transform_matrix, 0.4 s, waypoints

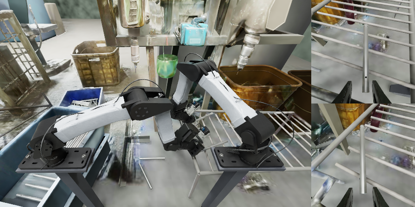R 386 -253 379, 39 -71 -59, -88 -48 0, 32. L 182 -248 384, 30 -77 -57, -93 -36 0, 33. Camera -243 0 1000, 79 -2 -62, -1 -100 1
right matrix: 0.282 -0.878 0.388 0.386 -0.513 -0.479 -0.712 -0.253 0.811 0.002 -0.585 0.379; gripper: 0.032
left matrix: 0.206 -0.932 0.297 0.182 -0.532 -0.362 -0.766 -0.248 0.822 0.000 -0.570 0.384; gripper: 0.033

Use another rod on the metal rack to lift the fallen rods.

right matrix: 0.287 -0.870 0.402 0.402 -0.481 -0.494 -0.725 -0.277 0.829 0.014 -0.560 0.339; gripper: 0.033
left matrix: 0.195 -0.942 0.275 0.188 -0.540 -0.337 -0.772 -0.276 0.819 0.002 -0.574 0.341
